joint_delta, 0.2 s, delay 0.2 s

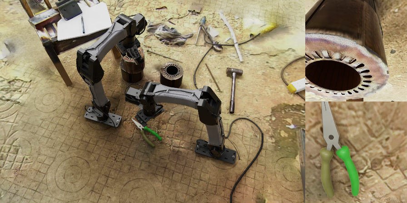R joints 87 108 93 -75 3 28, 18 44 121, 3 -1 -100, 86 -50 3, 82. L joints -19 91 99 -88 -16 107, 299 260 242, 23 22 -95, -82 57 -6, 59. Camera -460 -131 1135, 49 16 -86, 32 -95 0

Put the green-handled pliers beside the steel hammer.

R520531519514478485501 L496486502481488498501
